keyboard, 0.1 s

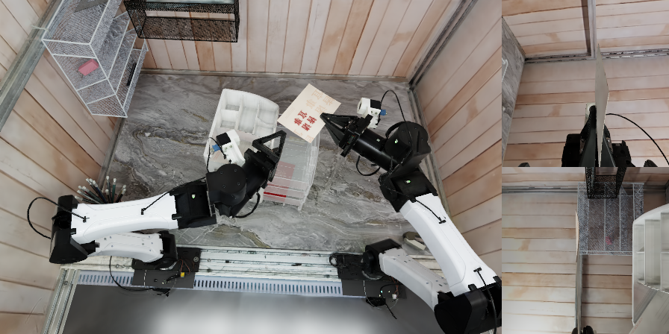R 174 573 431, -79 -4 61, -4 100 2, 1. L 60 578 361, 61 3 79, 7 -100 -2, 67. Camera 934, 0 88 47, 100 0 0

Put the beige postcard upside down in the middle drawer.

R> x1 L> d5 r2 w9
